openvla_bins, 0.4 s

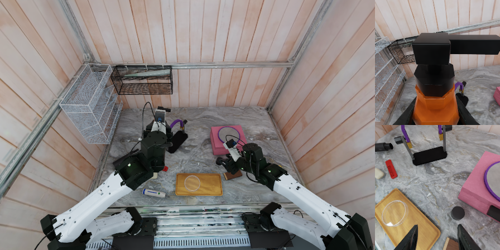R 182 165 796, -54 -4 84, 76 -44 48, 50. L -111 -7 640, -6 -68 73, 98 8 16, 42. Camera 895, -1 -63 -78

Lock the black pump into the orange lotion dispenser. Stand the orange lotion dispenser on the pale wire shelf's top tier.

133 137 155 109 149 121 150 100 106 119 133 115 120 0
